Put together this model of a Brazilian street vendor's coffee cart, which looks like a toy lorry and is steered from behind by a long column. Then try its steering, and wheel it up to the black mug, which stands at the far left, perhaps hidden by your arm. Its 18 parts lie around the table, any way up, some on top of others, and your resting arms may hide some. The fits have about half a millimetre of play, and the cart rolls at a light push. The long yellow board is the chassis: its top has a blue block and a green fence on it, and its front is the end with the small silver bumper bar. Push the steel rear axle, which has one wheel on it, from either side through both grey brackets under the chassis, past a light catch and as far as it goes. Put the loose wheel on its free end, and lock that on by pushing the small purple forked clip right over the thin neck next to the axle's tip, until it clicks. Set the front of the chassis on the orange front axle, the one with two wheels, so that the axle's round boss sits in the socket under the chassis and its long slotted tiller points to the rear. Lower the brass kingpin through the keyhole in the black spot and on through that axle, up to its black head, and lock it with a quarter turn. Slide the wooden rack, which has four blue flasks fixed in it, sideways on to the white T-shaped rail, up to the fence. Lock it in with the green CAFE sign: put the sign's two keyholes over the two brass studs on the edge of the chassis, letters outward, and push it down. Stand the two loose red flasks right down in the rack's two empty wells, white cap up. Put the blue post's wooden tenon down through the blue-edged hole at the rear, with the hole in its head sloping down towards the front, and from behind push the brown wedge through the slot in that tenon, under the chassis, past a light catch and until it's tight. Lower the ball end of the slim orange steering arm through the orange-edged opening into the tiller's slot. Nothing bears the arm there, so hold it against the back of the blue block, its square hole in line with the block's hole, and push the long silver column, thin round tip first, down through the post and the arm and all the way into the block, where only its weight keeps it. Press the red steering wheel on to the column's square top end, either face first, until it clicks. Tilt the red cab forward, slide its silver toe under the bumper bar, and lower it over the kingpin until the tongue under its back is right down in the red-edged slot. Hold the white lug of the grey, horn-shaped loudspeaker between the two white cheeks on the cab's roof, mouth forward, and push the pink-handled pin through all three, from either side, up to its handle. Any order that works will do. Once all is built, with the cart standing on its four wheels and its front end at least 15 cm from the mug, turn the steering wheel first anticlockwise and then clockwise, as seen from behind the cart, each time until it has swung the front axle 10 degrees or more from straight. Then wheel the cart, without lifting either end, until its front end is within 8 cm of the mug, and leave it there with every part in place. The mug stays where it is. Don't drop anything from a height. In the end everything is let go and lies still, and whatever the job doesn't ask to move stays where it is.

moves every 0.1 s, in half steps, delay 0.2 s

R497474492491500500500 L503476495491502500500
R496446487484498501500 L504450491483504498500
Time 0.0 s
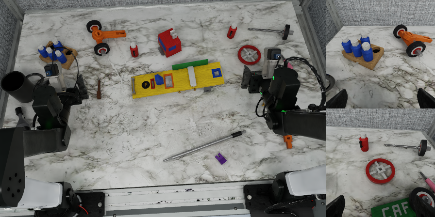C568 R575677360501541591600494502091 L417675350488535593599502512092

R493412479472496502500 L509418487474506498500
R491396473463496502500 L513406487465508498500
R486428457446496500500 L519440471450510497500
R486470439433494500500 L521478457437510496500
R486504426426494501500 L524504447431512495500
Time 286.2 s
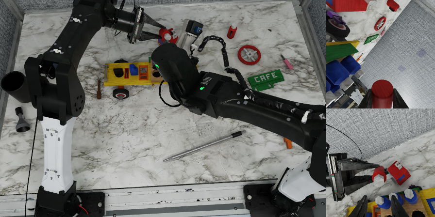C568 R501641357487537592589544495032 L496651374592538498531429564027

L501508503
L501508503
L499508502
L499508502
L499508502
L499508502
L499508502
L499508502
L499508502
L499508502
L499508502
L499508502
L499508502
L499508502
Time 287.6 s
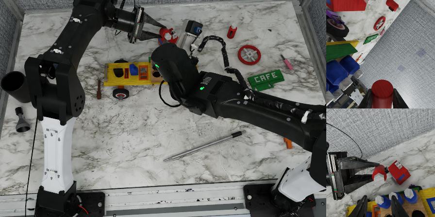C568 R501642357487538592590544495032 L497651375592538499530429563027

R499502515501500498500 L499508502
R497504528501500494500 L500506500
R495504529 L500506500
R493498532 L500506500
R493490528 L500506500
R490486529504500504500 L500504500
R491486527506500505500 L500506500
R491484522506500505500 L500506500
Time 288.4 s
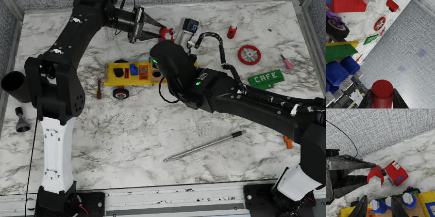C568 R501646361489540591592539494032 L497652375592539499531429563027

R492484521506500505500 L500506500
R491482522505500507500 L500504500
R489484526507500508500
R490484524505500507500
R491482518505500507500
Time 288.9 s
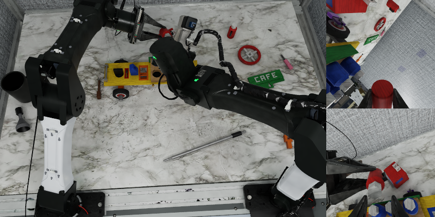C568 R501647364489540591592538495032 L497652375592539499531429564027

R492478512505500507500
R493476510505500507500
R495478511506500505500
R495478511506500505500
R496482509506500505500
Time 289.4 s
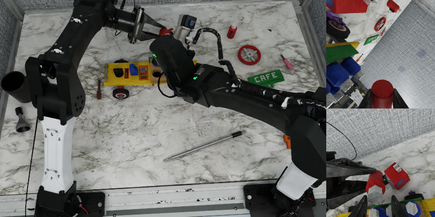C568 R500647365488540591592539495032 L497652375592539499531429564027

R497488505504500504500
R498496504
R499500502
R500502500
hold
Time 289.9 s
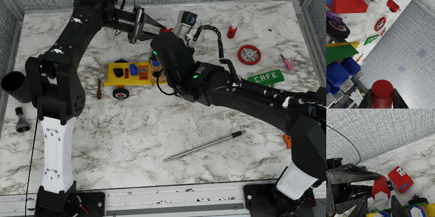C568 R499644366487537592591541496032 L497652375592539499531429564027

hold
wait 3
R501502498498500499467
R501502498498500499467
R498500499500500500484
R496500498500500500484
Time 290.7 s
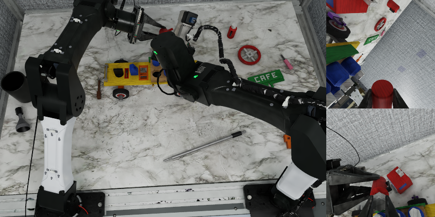C568 R500645366488537592591541495017 L497652375592539499531430564027

R496500498500500500484
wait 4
L500500500500502500517
L501500498500502500517
L501498498500502500515
hold
R503494499 L499494502
R503494499 L498496504
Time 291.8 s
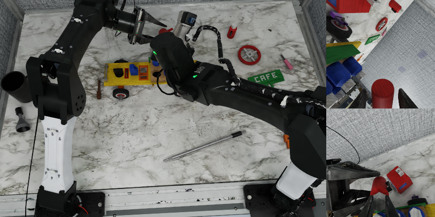C568 R500645366488538592591540495017 L497653374592539498531431565043

R503496499 L482494505
R503496499 L468492502
R503496499 L462490501498498499500
R503496499 L457488501
R503496499 L459488502
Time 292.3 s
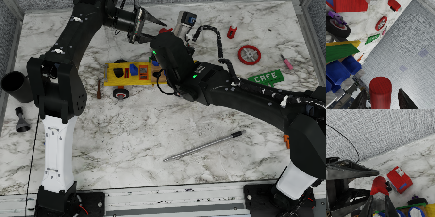C568 R500645366488538592591540495017 L495651374592539497532429563043

R503496499 L468484502
R503496499 L473486500
R503496499 L477492497
R503496499 L474496498
R503496499 L474496498
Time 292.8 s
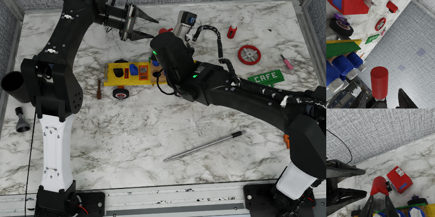C568 R500645366488538592591541495017 L490649375592540498532429563043

R503496499 L478496500
R503496499 L483498498
R503496499 L489498499
L490498502
L492498503
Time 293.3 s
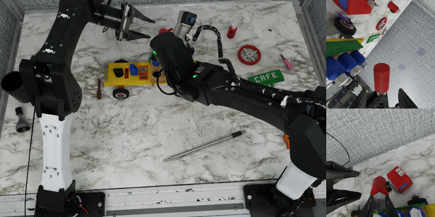C568 R500645366488538592591541495016 L488649375592540498532430564043

L492498503
L492498503
L493498501
hold
hold
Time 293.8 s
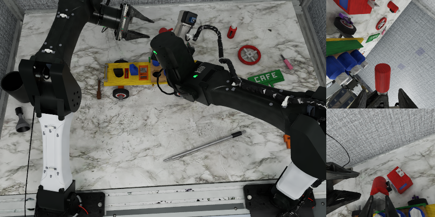C568 R500644366488537592591541496016 L487648375592539498531430564043

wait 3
R501472498500498500490 L486492497510500503500
R502442496 L469482496520500505500
R501442498 L469482496519498507500
R499420497498490495490 L455460491529498510500
R500418496491484487490 L449440486540498513500
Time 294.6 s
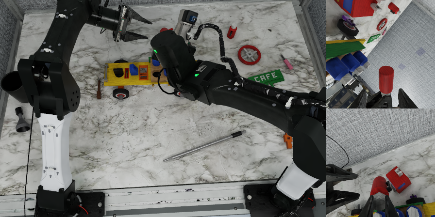C568 R500640366488538592591541495016 L484651375592539498531429563043

R499430493488482483490 L450434484543500512500
R504444488481476475490 L438434480549500518500
R509468482472472466490 L430440479555500520500
R512490477463468462490 L424448469556500526500
R512506472460466460490 L421448465560502528500
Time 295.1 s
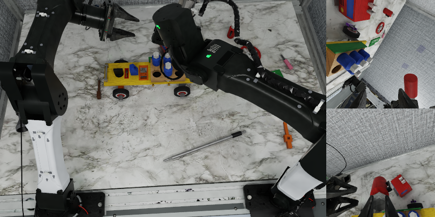C568 R501624365484542589594534501016 L474644372590543507535420549043

R512540468454466457490 L423448462563504531500
R511566465451464455490 L424452460564504534500
R510586462446464455490 L425462454561506535500
R513590460444466459490 L426466452560506537500
R512590457443468463490 L427470448558508540500
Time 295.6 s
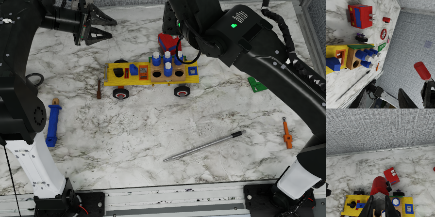C568 R506619361480561577598518511016 L459636364584551520546415524043

R513590455443468467490 L431476446557508542500
R511602456442470469490 L433480442556508544500
R511614456441472471490 L435486438554508545500
R502624465444476474490 L441490444551508546500
R495628475448480479490 L445494448547510544500
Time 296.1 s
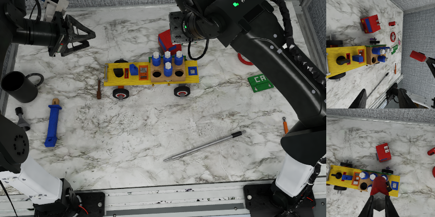C568 R510630355484583554597504522016 L446633352574558533562422498043

R491614482456484485490 L455496460541508538500
R487608491463488488490 L454502457539508539500
R483606498470492492490 L452506449539508544500
R485592499477494493490 L461504458532508538500
R487574498480494495490 L459504453533508541500
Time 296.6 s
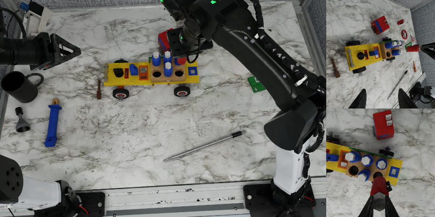C568 R510647353490594534596500528016 L438634341565564542575437480043

R490552497486494497490 L457512447534510544500
R492538498489496499490 L452526434533510550500
R492536498489496499490 L452526429537512556500
R493534496487496498490 L456526436535514555500
R493534496487496498490 L460528446531512551500
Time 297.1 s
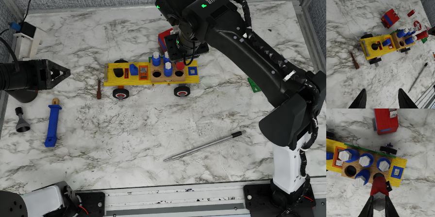C568 R509652354491595530596500528016 L432637329553569550585459467043

R495530497490496497490 L464526460524512546500
R497520496492498498490 L473518478518508536500
R499506497 L475514483516506530500
L477514484513504527500
L478516482512502526500
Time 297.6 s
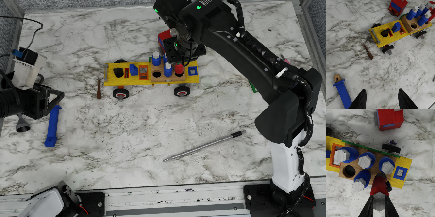C568 R508656353491596525595501530016 L428642320542572555588481457043

L480512486512502526500
L481510488511502523500
L481508488512500521500
L481510488510500521500
L481510488510500521500
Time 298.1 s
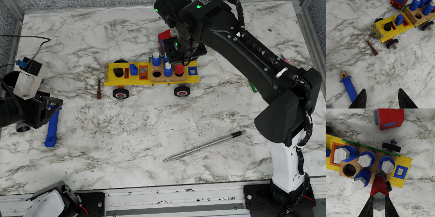C568 R509656353491596525595501530016 L426645316538574556588490454043

L483506494509500518500
L484502496506498514500
L487500500505498512500
L488500501506498510500
L488500501506496510500
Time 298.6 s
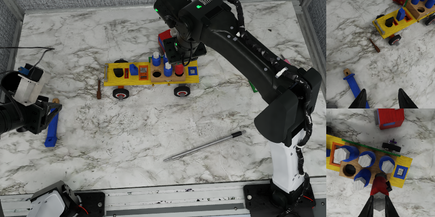C568 R509656353491597525595501530016 L425646314535574557588495452043

L488500501504496509500
L490498502504496509500
L492498503502498505500
L495500502
hold
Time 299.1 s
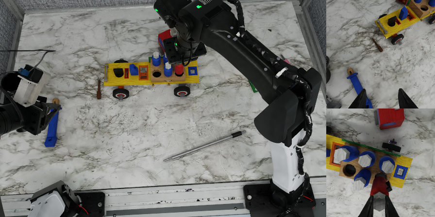C568 R509656353491597525595501530016 L424646314531574559588500453043

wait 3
R502504501503498499490
R502510501
R502512501
R504514502
R504512502
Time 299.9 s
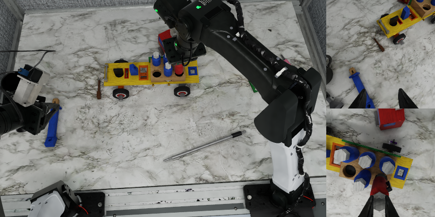C568 R508657353492597524595501530016 L424646314531575559588500453043

R504508502
R504502500
R503496499
R504494497
R504496497
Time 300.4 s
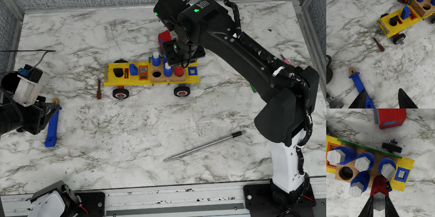C568 R508659354492597524595500530016 L424646315531575559588500453043

R504494497
R504492497
R503486499
R503486499
R503486499
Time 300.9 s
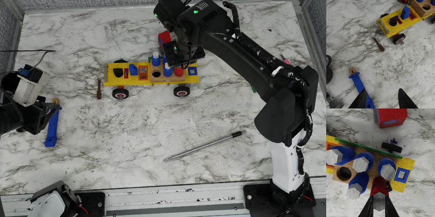C568 R509661354492597524595500530016 L424646315531575559588500453043

R501490498
hold
hold
R501504498
R501504498
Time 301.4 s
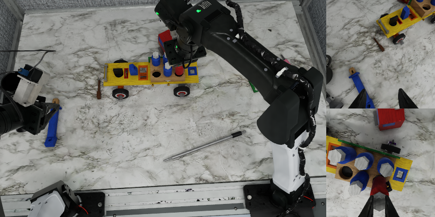C568 R509659354492596526595500531016 L424646314531575559588500453043

R501504498
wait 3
R500504500
R500504500
R498506499
R497506501502498501490
R497508501
R497508501
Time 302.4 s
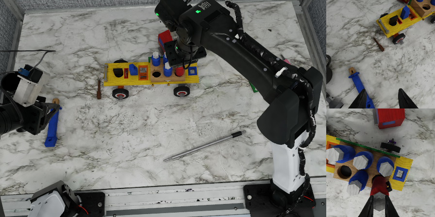C568 R509659353492596525595500531016 L424646314531575559588500453043

R496510503
R496512503500496500490
R496512503
R496512503
R496512503
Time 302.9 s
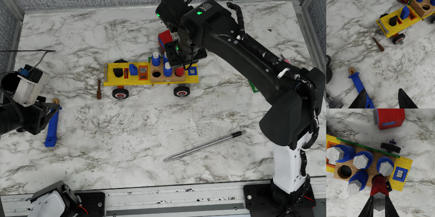C568 R509659353491596527595500531016 L424646314531575559588500453043

R496512503
R495512502
R495512502
R496512503
R498512504
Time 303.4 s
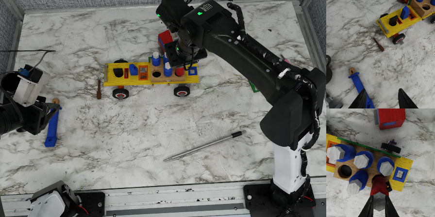C568 R509659353491596527595500533016 L424646314531575559588500453043

R496512503
R497498501
R499484497
R501484498
R501484498
R500490500
R500490500
R500490500
R497490501
R497494501
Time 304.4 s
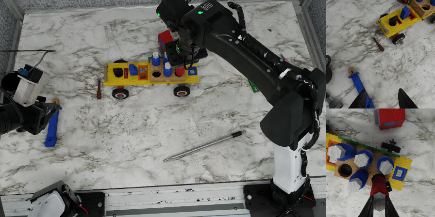C568 R509658353491596527595500533016 L424646314531575559588500453043

hold
R501508498
R501508498
hold
hold
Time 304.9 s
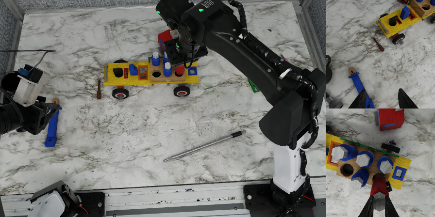C568 R509657353491596526595500533016 L424646314531575559588500453043

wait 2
R496504503
R494508504501498503490
R493510505
R494510504
R495510502
R497512501
R498512499
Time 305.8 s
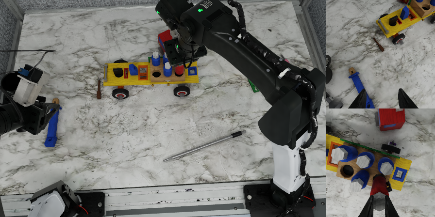C568 R509657353490596527595500533016 L424646314531575559588500453043

R498512499
R499512497
R501508498
hold
hold
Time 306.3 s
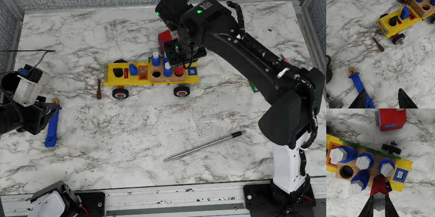C568 R509659353491596526594500533016 L424646314531575559588500453043

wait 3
R500502500
R500504500
R500506500
R500506500498498499490
R500504500
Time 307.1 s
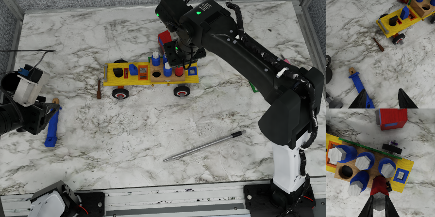C568 R509660353491596526594500533016 L424646314531575559588500453043

R498504499
R498504499
R500504500
R500504500
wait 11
R500506500
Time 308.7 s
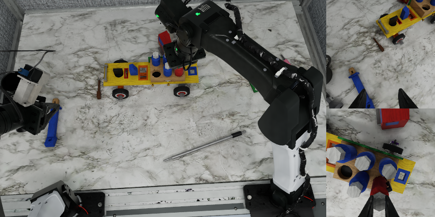C568 R508661353490596526594500534016 L424646314531575559588500453043

R500510500
R500512500
R500512500
R500510500
R500510500
R502510501
R500500500
